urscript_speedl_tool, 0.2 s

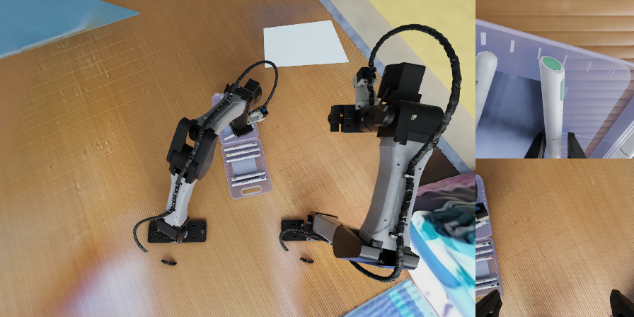R 292 578 296, 0 88 47, 100 -1 1, 93. L 1 863 381, -2 100 -2, 46 -1 -89, 22. Camera 878, 0 95 30, 100 0 0

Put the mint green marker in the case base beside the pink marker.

speedl(in_tool([0.000, 0.000, 0.000, 0.00, 0.00, 0.00]), a=5) # right
rq_move(0) # right
speedl(in_tool([-0.007, 0.003, 0.020, -0.04, -0.05, -0.03]), a=5) # left
rq_move(200) # left
